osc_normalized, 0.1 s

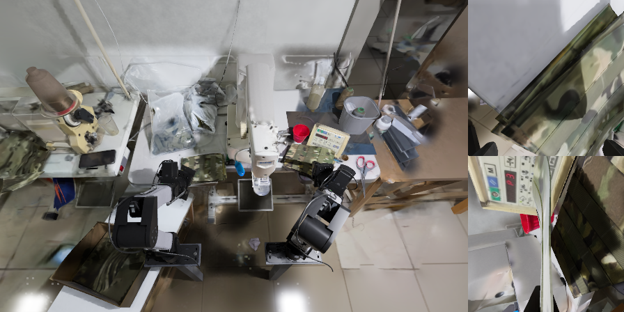R 331 -353 104, 91 9 -40, -40 -2 -92, 3. L 309 188 21, 57 -26 -78, 69 -35 63, 92. Camera -192 -28 985, 54 1 -84, -1 -100 -3

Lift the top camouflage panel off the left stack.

[-0.032, -0.006, -0.007, 0.000, 0.000, 0.000, 1.00, 0.013, -0.010, -0.051, 0.004, 0.045, -0.011, -0.99]
